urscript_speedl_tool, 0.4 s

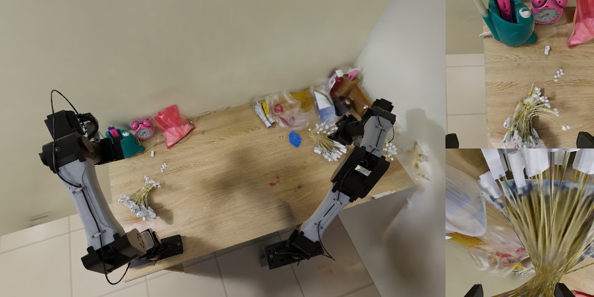R 451 875 536, -32 85 42, -52 22 -83, 57. L -365 689 342, -11 90 42, 96 -2 28, 92. Camera 992, 0 89 46, 100 0 0

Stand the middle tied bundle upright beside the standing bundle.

speedl(in_tool([-0.001, 0.001, 0.000, 0.00, 0.00, 0.00]), a=5) # right
rq_move(206) # right
speedl(in_tool([0.000, 0.000, 0.000, 0.00, 0.00, 0.00]), a=5) # left
rq_move(0) # left
